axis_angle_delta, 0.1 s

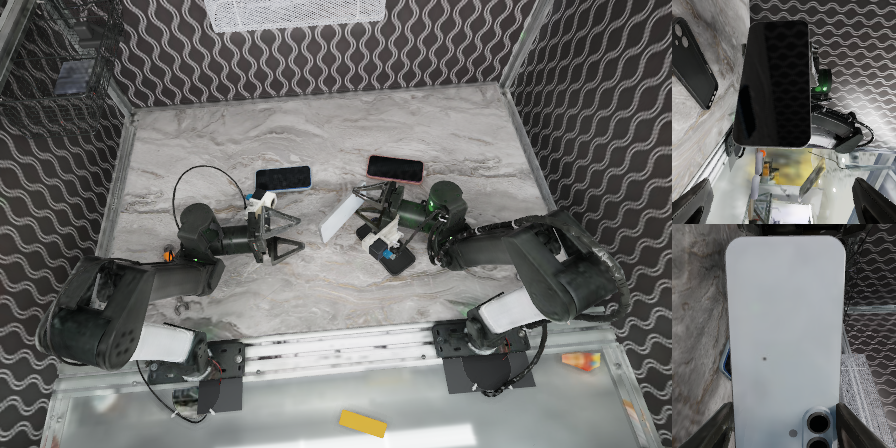R 277 -66 153, 42 90 -8, 10 5 99, 71. L 204 67 169, 1 -100 -3, 7 -2 100, 92. Camera -127 4 848, 46 -2 -89, -8 -100 -2

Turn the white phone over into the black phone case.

right position: 0.3 0.0 2.1; rotation: 0.44 -0.89 -0.11 4.7; gripper: 3.0
left position: 0.4 -0.4 0.8; rotation: -0.29 -0.86 0.42 3.6; gripper: 9.3
